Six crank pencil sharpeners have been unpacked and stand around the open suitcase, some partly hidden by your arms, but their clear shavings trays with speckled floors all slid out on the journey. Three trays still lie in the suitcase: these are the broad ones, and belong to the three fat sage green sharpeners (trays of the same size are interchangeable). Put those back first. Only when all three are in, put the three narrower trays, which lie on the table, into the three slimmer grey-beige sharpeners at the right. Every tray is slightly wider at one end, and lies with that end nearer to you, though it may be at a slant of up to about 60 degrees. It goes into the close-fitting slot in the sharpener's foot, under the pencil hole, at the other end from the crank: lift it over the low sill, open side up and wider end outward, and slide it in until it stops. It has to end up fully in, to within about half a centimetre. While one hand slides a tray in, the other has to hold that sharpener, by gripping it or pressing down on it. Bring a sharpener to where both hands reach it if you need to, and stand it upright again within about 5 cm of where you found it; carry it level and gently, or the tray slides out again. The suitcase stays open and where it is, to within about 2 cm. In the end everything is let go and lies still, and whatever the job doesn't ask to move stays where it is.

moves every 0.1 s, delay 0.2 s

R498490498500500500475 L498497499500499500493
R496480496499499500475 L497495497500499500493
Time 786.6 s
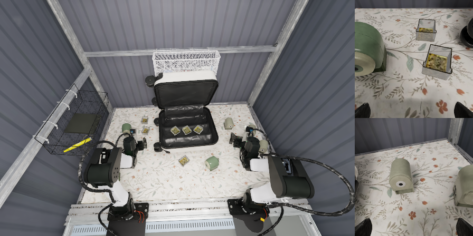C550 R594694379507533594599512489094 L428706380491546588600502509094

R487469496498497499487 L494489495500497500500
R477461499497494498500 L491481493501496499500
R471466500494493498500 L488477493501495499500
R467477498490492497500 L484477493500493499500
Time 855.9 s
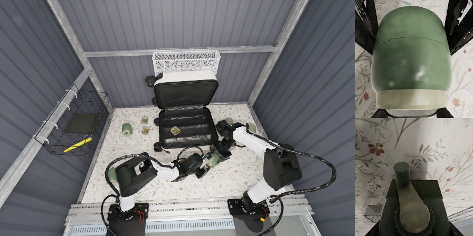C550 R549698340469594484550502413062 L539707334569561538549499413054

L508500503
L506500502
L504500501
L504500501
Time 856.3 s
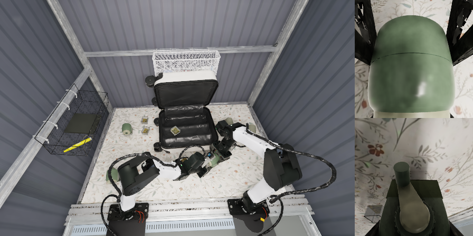C550 R549698340469594484550502413062 L541708335569561538549499413054

L503500501
L503500501
L503500501
L503500500
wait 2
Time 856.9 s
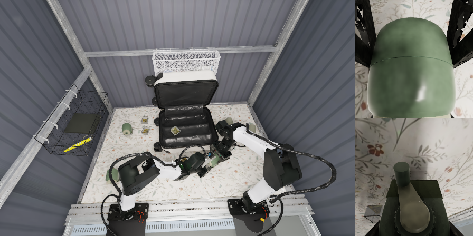C550 R549698340469594484550502413062 L541708335569561538549499413054

hold
L500500500500501500526
L500500500500501500526
L500500500500500500517
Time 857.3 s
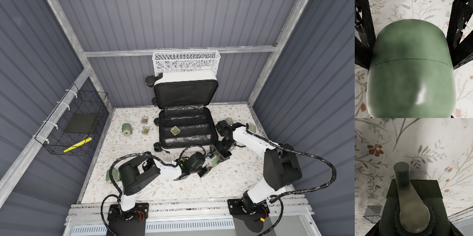C550 R549698340470594484550502413062 L542708335569561538549499413058

R501501502
R502501504502500498490 L495502497
R502502504502500498490 L493501497
R502502504502500498490 L486497494
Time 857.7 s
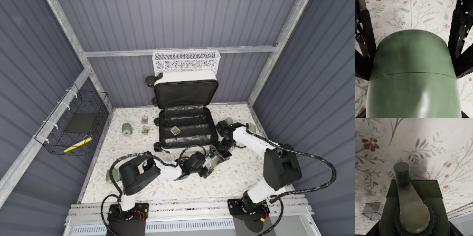C550 R548697339468593482550501413062 L542707335570560538548500412078

R502501504502500498490 L479493490
R503502502 L471488486
R504502500501500500490 L467483483
R504503492 L467484483
R505504486 L468490484498500503500
R504503486 L471497486497499504500
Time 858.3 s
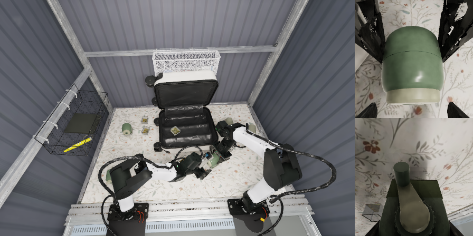C550 R548698339469593483550501413062 L537702332571558539548500412078

R502504495 L475502487497500505500
R499507503 L479505489497500505500
R498510507 L481506490497500505500
R498511507 L483507491497500504500
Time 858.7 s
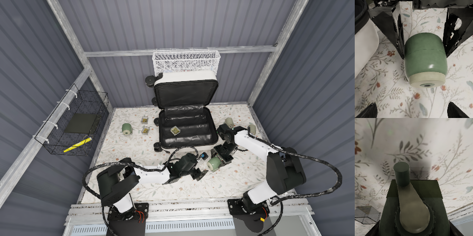C550 R550700335469593482550500413062 L532697330572558539548500412078

R499511506500501499490 L484507491497500504500
R500511505 L486507492497500504500
R500511506 L487506493497500504500
R500512506 L488506493497500503500
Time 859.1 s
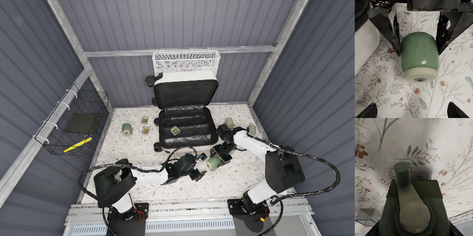C550 R549701337468593484550502413062 L530697329571558539548500412078

R501510504 L488506493498500503500
R501507503 L489505493498500503500
R502505501 L489505494498500503500
R502505501 L491505495498500502500
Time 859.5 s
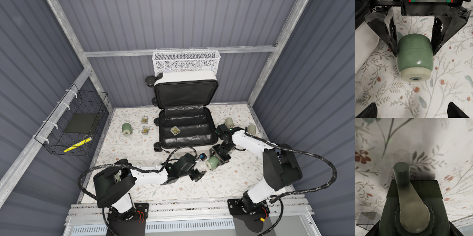C550 R549703338468594484550502413062 L530697328571559538548500412078

R502505500 L494505497
R502505500 L496504497
R502504500 L499502499
R501503500
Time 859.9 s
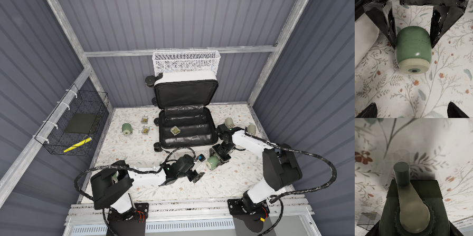C550 R549704338468594484550502413062 L527698327570561537547499412078

hold
hold
hold
hold
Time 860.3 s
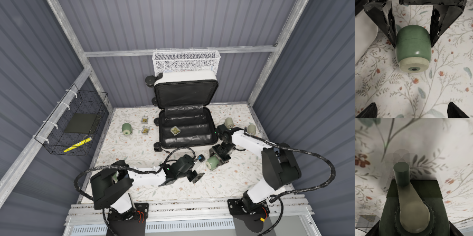C550 R549705338469594484550502413062 L527699327570561537547499412078

R500500500500500500525 L492499502501499499508
R500500500500500500525 L484499504501499498508
R500500500500500500517 L471497507502498496500
L465493511504498494500
L469491510505499493500
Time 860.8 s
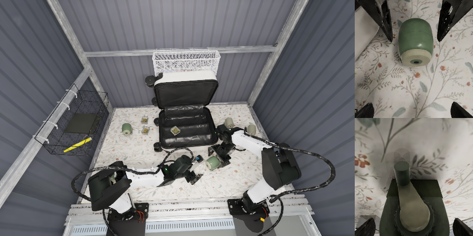C550 R549705338469594484550501413086 L523700326569562537548498413086

R502491500 L470490509505500493500
R504483501501499499500 L470490508506500493500
R505478501 L471491508505501494500
R506465505504496497500 L471491507505501495500
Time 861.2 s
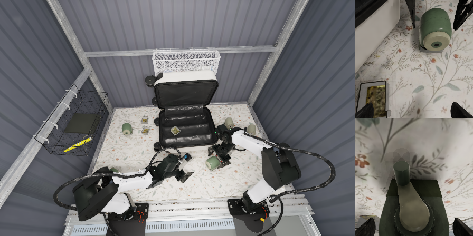C550 R549704338469594483550501413086 L510699329570558541553497415086

R508455505505494495500 L472492506505501495500
R510448504506492493500 L469494504505501495500
R509461499504493494500 L481496501504502497500
R509465497504491491500 L479496501504502498500
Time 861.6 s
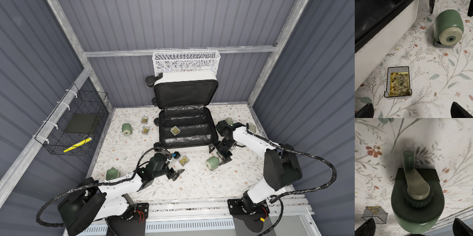C550 R550698339471594484551501414086 L499697332571554546556497417086

R507465498505488489500 L473497501503502498500
R505463502507487489500 L467500501502501498500
R503466506508486489500 L464502500501501499500
R504473506507485488500 L465503496500502500500
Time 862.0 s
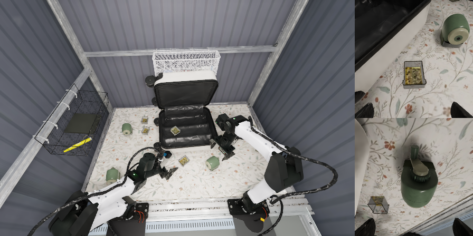C550 R551684342479597489557503418086 L488695334572547551559499419086

R503478506506485488500 L467504495500502500500
R501482509507485488500 L468504492499502500500
R500483511507484488500 L467506491498503500500
R499484512508485489500 L469506490497502500500
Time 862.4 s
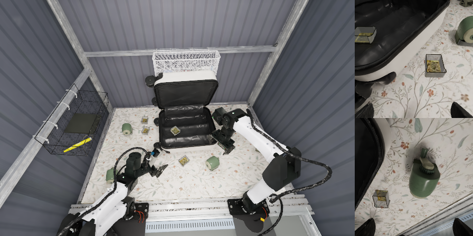C550 R549676345488599495567504426086 L474693336569543558564500423086

R497485515509484490500 L469506489497502500500
R496486516510483490500 L470503488497502499500
R495488517509484491500 L472500490498502499500
R494490518510484491500 L472493491499502499500
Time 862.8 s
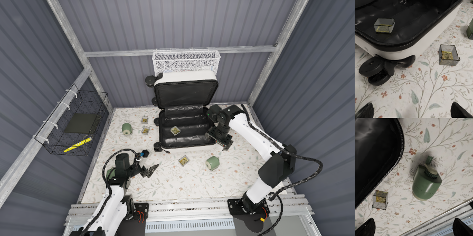C550 R547672348496600501577503437086 L461694336564544563570500428086

R493490519511483491500 L471491492500501499500
R493490519511484492500 L472492492499500499500
R490491522512483493500 L473493489498499499500
R489492524513483493500 L472492487498498499500
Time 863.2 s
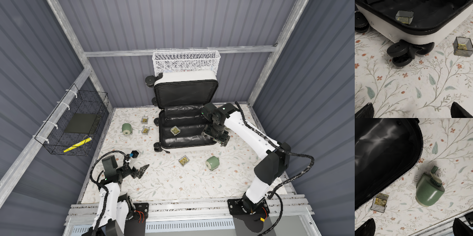C550 R545671352502600507585502447086 L449693336559545567575501434086

R488493524513484494500 L474491488498497499500
R484494527514482495500 L474491487497496499500
R481494530515481496500 L474491486495494500500
R483493527514483497500 L480492488496495499500
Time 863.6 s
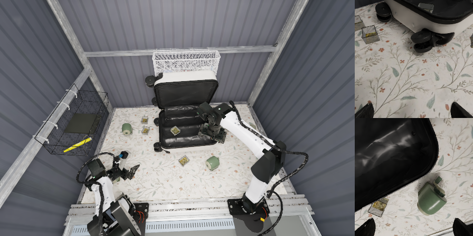C550 R542670356506599516593500462086 L434692333549549572582502443086

R480494530516482497500 L481493487494493499500
R477495532517480497500 L479495485491490499500
R473499534518477498500 L475495484489486500500
R471504535518476498500 L475495484488485501500
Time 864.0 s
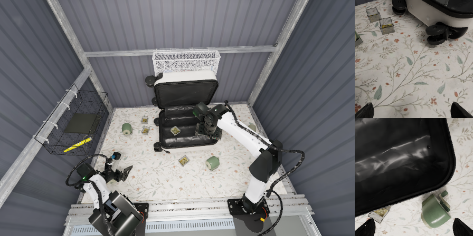C550 R537671362505597526598501478086 L424690330539553575588502452086

R469507535518475499500 L480497483487485500500
R467506536519475500500 L481498482486484499500
R464506536520474501500 L483498482485483498500
R462507535521474502500 L484498482485482497500
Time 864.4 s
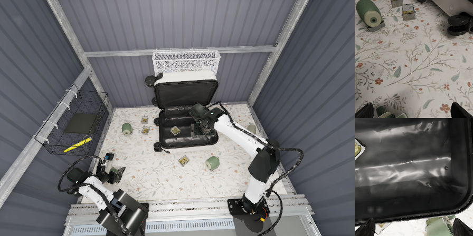C550 R531674367499593536600502497086 L416689327525560576594505466086

R460508534520474504500 L487499482484481496500
R457508533520474506500 L487500482484480496500
R454509531519473508500 L489501481484480495500
R453510529519473509500 L489501481484480495500
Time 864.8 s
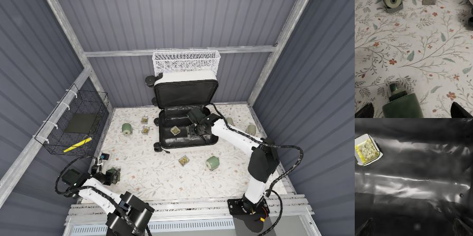C550 R523681375489588546597500524086 L409688322508570571599505484086

R454509526518474510500 L492501482485481494500
R457506523517477510500 L494502485486483494500
R461501521516480510500 L496502487488485495500
R469494518515485509500 L498501490490490496500
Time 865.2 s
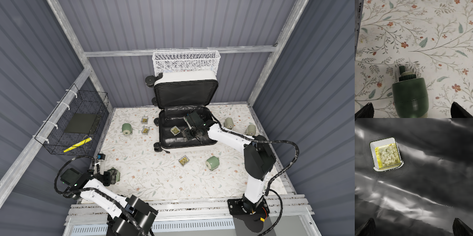C550 R514691379474583549589501546086 L406688317496578562600503502086

R473493516513489509500 L498501492492492496500
R477493514511491508500 L499501494494493496500
R479494513510492507500 L500502496495495496500
R481496512509493506500 L500502496495496497500
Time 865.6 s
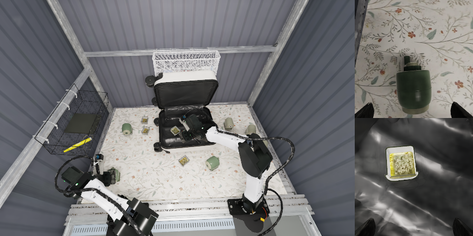C550 R508695381463578550582502557086 L404689314491583556599502512086

R483495511508494506500 L500502497496496497500
R483494510508494506500 L500502497496497497500
R484494510508494506500 L500502498496497497500
R485494509508495506500 L501502498496497498500
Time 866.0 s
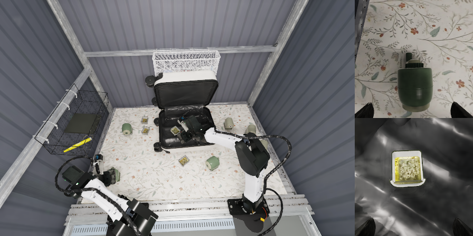C550 R506697382460576550579502561086 L404689314490584553599502516086

R486493509507496505500 L501502498497498498500
R488490509507497505500 L500501498497498498500
R489488509507497505500 L500501498498499498500
R489487509507497505500 L500501499498499498500
